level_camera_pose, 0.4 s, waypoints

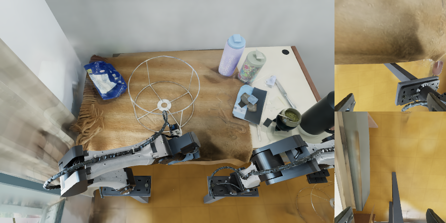R 545 825 182, 16 99 0, 5 -1 -100, 92. L 66 796 234, 39 89 22, 90 -43 12, 93. Camera 914, -2 88 48, 100 2 0
R636706295516599500505499400092 L516699309539589522590457512093

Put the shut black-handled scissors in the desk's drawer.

done
